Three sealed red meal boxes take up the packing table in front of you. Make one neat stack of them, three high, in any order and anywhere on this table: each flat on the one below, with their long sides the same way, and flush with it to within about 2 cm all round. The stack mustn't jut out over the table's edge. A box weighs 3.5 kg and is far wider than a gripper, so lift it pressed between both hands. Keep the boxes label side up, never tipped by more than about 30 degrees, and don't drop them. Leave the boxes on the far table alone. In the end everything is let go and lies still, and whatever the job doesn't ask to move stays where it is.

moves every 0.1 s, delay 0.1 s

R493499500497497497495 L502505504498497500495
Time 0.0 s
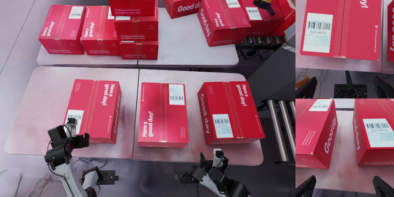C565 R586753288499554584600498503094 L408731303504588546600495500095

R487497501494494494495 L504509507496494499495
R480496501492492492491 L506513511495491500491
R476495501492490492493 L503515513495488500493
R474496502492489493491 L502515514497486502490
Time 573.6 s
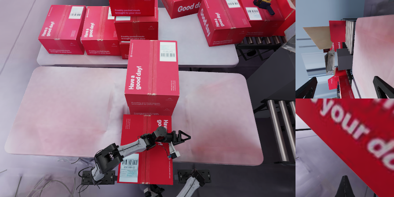C565 R503825252460524589572448546000 L554759305598522501478598502094

L476523499488499513500
L476523499488499513500
L476522499488499513500
L476522499488499513500
R501500500501500499500 L482519499490499511500
R502501500 L488516500491499510500
R502501500 L494513501493499508500
R502500501 L500509501494499507500
R501500501 L505507501496499505500
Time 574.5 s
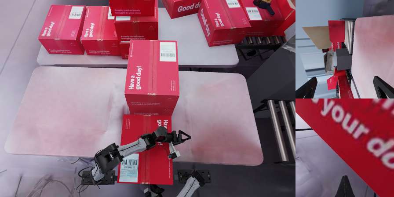C565 R503825252460524589572448546000 L555759305597523501477597501094

R501501502 L510503502498499503500
R501500502 L513500503500498500500
R501500502 L516499501501498499500
R501501502 L512489500
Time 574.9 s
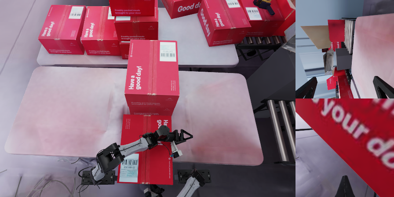C565 R503825252460524589572448546000 L558758306597524501476597501094

R501500502 L508475501
R502501502 L503464503
R501501502 L500461503
R501500502 L484465502494498504500
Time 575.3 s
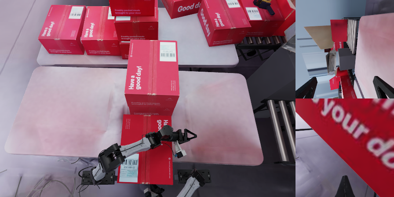C565 R503825252460524589572448546000 L562752306598521502479598502094

R501501502 L468468503489496506500
R501501502 L458468504487496506500
R501500502 L450471506485495505500
R501500502 L446483507483495507500
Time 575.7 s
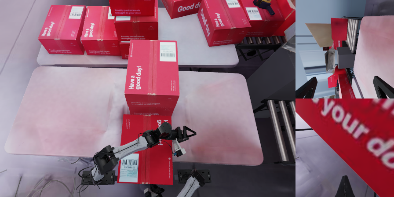C565 R503825252460524589572448546000 L557742307597524503476597496094

R502500502 L448496504481496508500
R501500502 L449502502480497509500
R501501502 L448503501480497508500
R501501502 L448502500481497507500
